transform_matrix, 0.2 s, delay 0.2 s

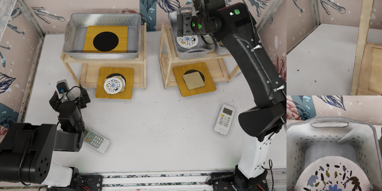R 497 -129 292, 69 4 -72, 7 -100 1, 81. L 354 349 94, 92 34 -21, 34 -94 -5, 93. Camera -23 50 808, 44 -1 -90, -2 -100 0
right matrix: 0.718 0.067 0.693 0.497 0.056 -0.998 0.040 -0.129 0.694 0.010 -0.720 0.292; gripper: 0.081
left matrix: 0.213 0.335 0.918 0.354 0.024 -0.941 0.338 0.349 0.977 -0.050 -0.209 0.094; gripper: 0.093

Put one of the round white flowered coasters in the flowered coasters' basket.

right matrix: 0.795 0.086 0.601 0.495 0.069 -0.996 0.051 -0.125 0.603 0.001 -0.798 0.260; gripper: 0.078
left matrix: 0.212 0.335 0.918 0.354 0.024 -0.941 0.338 0.349 0.977 -0.049 -0.208 0.094
